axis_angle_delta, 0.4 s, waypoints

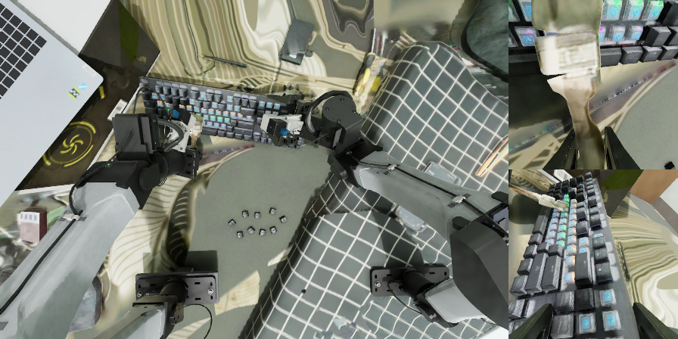R 444 53 82, 44 80 -41, 86 -24 45, 75. L 346 245 58, 19 -29 -94, -25 -94 23, 26. Camera 317 99 605, -3 -1 -100, -3 -100 1

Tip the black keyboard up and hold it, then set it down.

right position: 0.0 0.0 0.0; rotation: 0.57 0.81 0.11 0.1; gripper: 6.2
left position: -1.9 -6.1 -0.3; rotation: -0.49 0.85 -0.21 4.3; gripper: 0.0
